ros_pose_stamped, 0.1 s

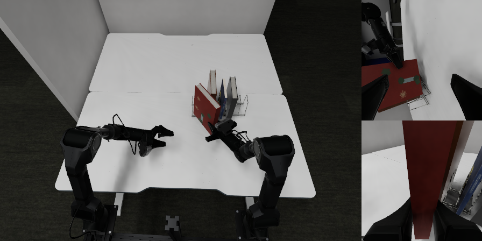R 422 -160 120, 81 51 -28, 54 -84 3, 27. L 328 54 117, 10 -91 -41, -4 41 -91, 98. Camera -119 -43 964, 55 4 -84, 4 -100 -2
right_pose: {position: {x: 0.4224, y: -0.1600, z: 0.1199}, orientation: {x: -0.767, y: -0.231, z: -0.577, w: 0.158}}
right_gripper: {position: 0.0273}
left_pose: {position: {x: 0.3282, y: 0.0542, z: 0.1173}, orientation: {x: -0.045, y: 0.838, z: -0.543, w: 0.030}}
left_gripper: {position: 0.0981}

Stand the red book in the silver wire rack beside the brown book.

right_pose: {position: {x: 0.4227, y: -0.1587, z: 0.1133}, orientation: {x: -0.779, y: -0.211, z: -0.574, w: 0.142}}
right_gripper: {position: 0.0000}
left_pose: {position: {x: 0.3283, y: 0.0541, z: 0.1174}, orientation: {x: -0.045, y: 0.838, z: -0.543, w: 0.030}}
left_gripper: {position: 0.0982}
